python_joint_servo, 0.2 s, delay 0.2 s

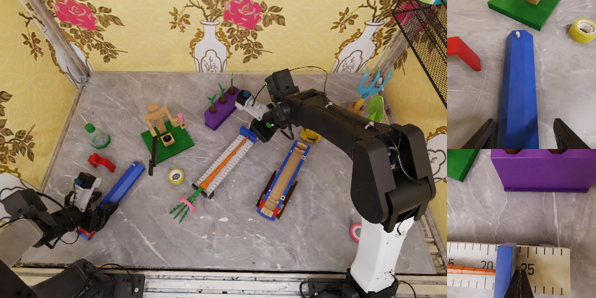R joints 21 120 89 -35 -18 -29, 440 -78 77, 26 44 -86, 82 -57 -4, 0. L joints 42 73 20 -20 45 63, 221 346 38, 63 -39 -68, -48 -88 6, 63. Camera 10 -9 726, 49 3 -87, 2 -100 -2
right.servo_j([0.362, 2.087, 1.560, -0.605, -0.321, -0.503])
right.gripper.move(0.000)
left.servo_j([0.735, 1.275, 0.342, -0.354, 0.788, 1.099])
left.gripper.move(0.063)

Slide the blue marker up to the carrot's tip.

right.servo_j([0.366, 2.094, 1.572, -0.619, -0.328, -0.504])
left.servo_j([0.733, 1.389, 0.400, -0.361, 0.790, 1.101])
left.gripper.move(0.064)
